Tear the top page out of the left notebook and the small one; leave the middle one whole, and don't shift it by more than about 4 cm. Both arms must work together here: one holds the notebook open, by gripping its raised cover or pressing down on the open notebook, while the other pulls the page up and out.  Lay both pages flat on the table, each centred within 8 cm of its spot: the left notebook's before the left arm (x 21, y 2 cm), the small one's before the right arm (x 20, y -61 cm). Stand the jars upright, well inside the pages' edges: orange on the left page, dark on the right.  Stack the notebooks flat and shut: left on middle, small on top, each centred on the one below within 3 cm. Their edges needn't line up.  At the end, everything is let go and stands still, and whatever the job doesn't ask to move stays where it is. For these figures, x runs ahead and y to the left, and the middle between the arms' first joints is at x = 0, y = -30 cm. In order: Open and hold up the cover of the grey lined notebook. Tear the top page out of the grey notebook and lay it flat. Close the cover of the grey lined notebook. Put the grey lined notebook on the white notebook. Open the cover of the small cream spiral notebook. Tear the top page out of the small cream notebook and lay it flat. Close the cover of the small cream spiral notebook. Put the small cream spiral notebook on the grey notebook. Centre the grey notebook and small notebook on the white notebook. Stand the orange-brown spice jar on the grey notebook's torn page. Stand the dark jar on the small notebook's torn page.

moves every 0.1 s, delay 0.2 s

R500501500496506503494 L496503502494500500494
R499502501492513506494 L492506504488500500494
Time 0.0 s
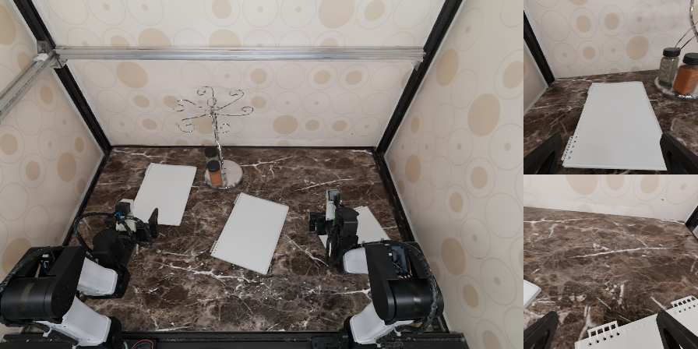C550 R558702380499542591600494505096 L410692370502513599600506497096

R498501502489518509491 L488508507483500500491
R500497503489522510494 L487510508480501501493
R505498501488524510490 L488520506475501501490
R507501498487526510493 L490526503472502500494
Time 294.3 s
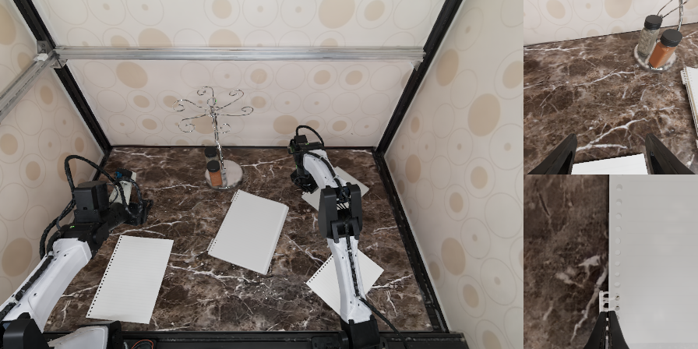C550 R547718410521596516568497427005 L415677368516559579598499481068

R498502500
R498502500
R499502500
R499502500
R499502500
R499502500
R499490500
R499478500
R499467500
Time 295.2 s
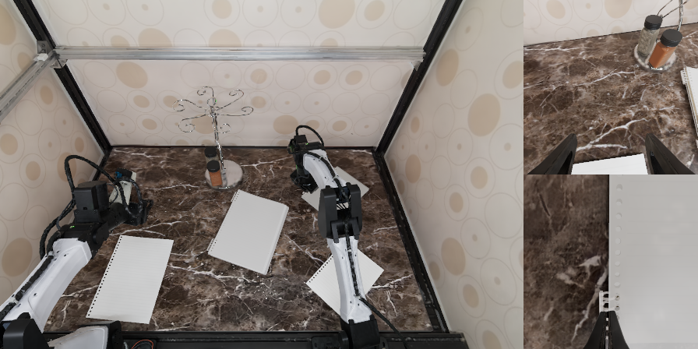C550 R547718410521596515568497427005 L415677368516559579598499481068

R500455498
R492450486499497499496
R485449477500495498496
R488455475500495497496
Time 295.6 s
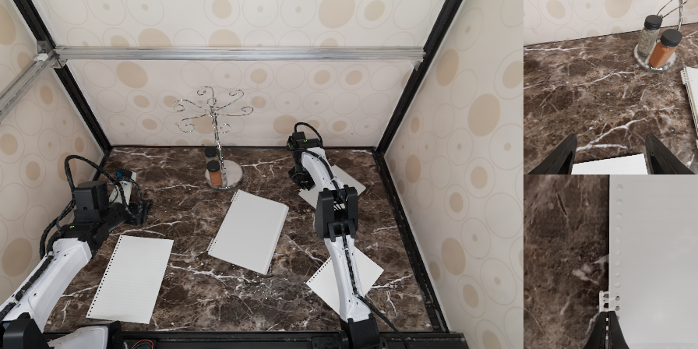C550 R543715412518597516568499427005 L415677368516559579598499481068

R483451475503495497496
R479449477506494499496
R477451477508494499496
R473451479509494499496
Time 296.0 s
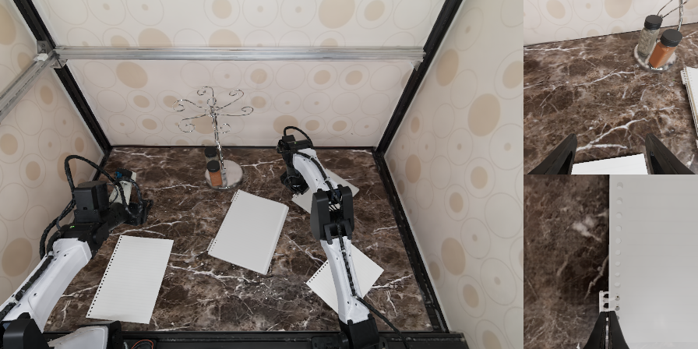C550 R535716403518598509573492432005 L415677368516559579598499481068

R472452482511494500496
R472453483511494500496
R473453483511494500496
R472452485511494500496
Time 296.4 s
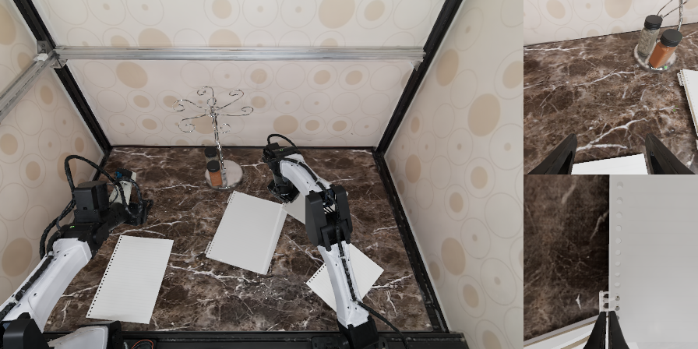C550 R523715393518598509579491439005 L415677368516559579598499481068

R472453485511494501496
R472454483511495501496
R472455482510495501496
R472454483510495501496
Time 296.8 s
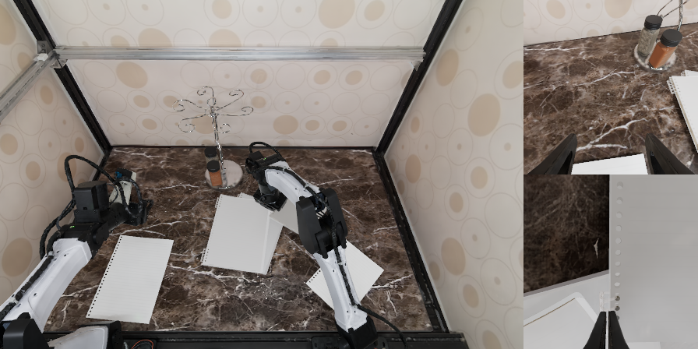C550 R512715385517598511583492445005 L415677368516559579598499481068

R472454483510494502496
R473455481510494502496
R474455482510495502496
R474456482509495501496
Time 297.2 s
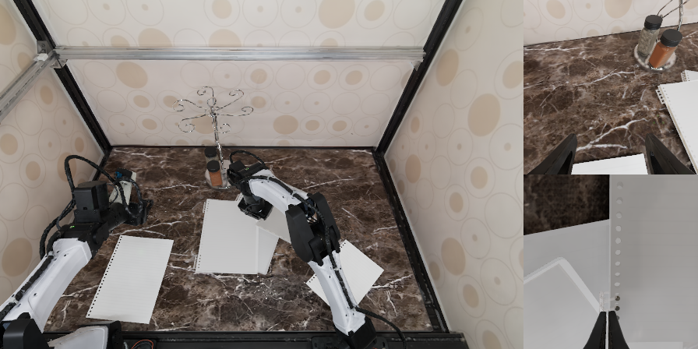C550 R500714376516598513588492452005 L415677368516559579598499481068

R474457483509495501496
R474457483508495501496
R473458482508494502496
R473459481507494501496
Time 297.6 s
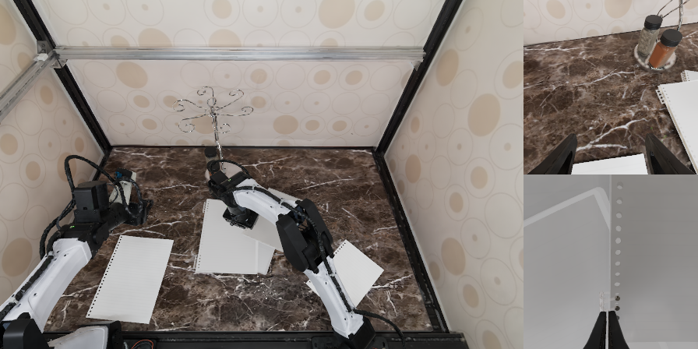C550 R488713368514598516591494459005 L415677368516559579598499481068

R476463482506495500496
R478465484506496500496
R482471486505497499496
R491476489504499497496
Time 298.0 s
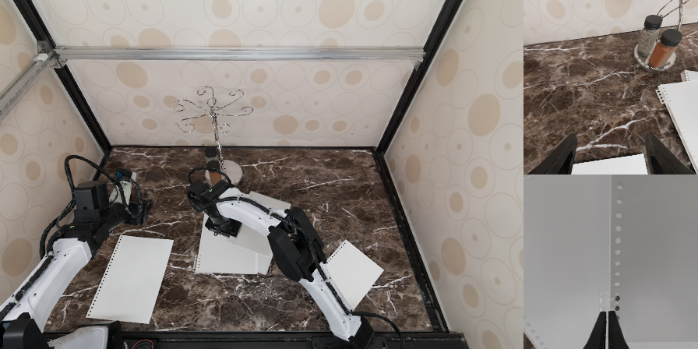C550 R475709360509598520594498466005 L415677368516559579598499481068

R497477494504501497496
R505483500505502498496
R510487505505502498496
R511489507505501498496
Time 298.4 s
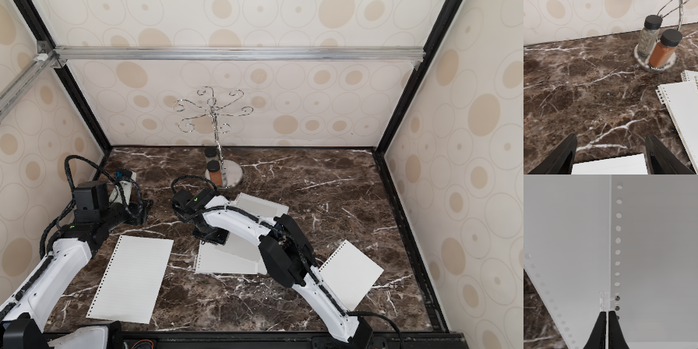C550 R469711354509598519595497468005 L415677368516559579598499481068

R510488509506501499496
R509489509506501499496
R509491509505501499496
R509494509505501500496
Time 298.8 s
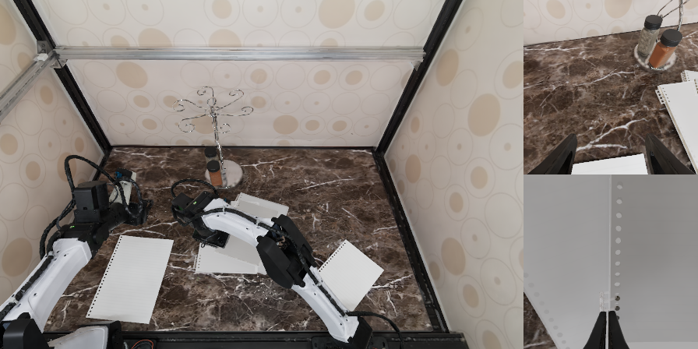C550 R470713354510598520595496468005 L415677368516559579598499481068

R510497509504501499496
R510499509504501499496
R509501509504501498496
R510501509503501498496
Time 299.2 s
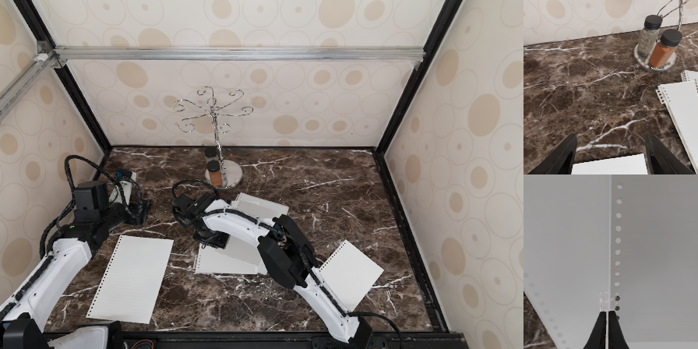C550 R470713354509597520595498468005 L415677368516559579598499481068

R510501509503501497496
R510501509503501497496
R509501508503500497496
R510501509503501497496
R510501509503501497496
R510501509503501497496
R510501509503501497496
R510501509503501497496
R510501509503501497496
R510501509503501497496
R510501509503501497496
R510501509503501497496
R510501509503501497496
R510501509503501497496
R507498506503500497496
R504495504503499497496
R501495500503495497496
R498495497503491497496
R495495493503487498496
